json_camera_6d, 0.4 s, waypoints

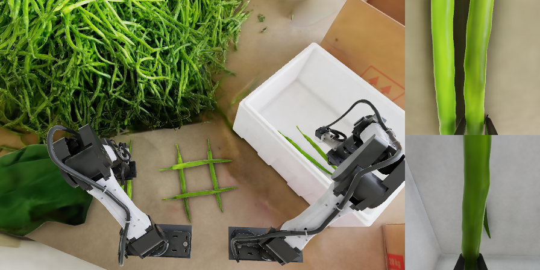R 476 98 910, -2 44 90, 81 -51 27, 9. L -306 168 1025, 0 36 93, 99 -14 5, 16. Camera 1030, -1 -35 -94
{"right": {"position": [0.476, 0.098, 0.910], "rotation": [-0.580, -0.735, 0.351, 0.814, -0.515, 0.267], "gripper": 0.009}, "left": {"position": [-0.306, 0.168, 1.025], "rotation": [-0.143, -0.925, 0.352, 0.990, -0.135, 0.047], "gripper": 0.016}}

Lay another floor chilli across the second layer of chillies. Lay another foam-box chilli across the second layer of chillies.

{"right": {"position": [0.472, 0.069, 0.875], "rotation": [-0.577, -0.745, 0.334, 0.816, -0.538, 0.211], "gripper": 0.005}, "left": {"position": [-0.290, 0.158, 0.990], "rotation": [-0.161, -0.917, 0.365, 0.987, -0.156, 0.043], "gripper": 0.005}}
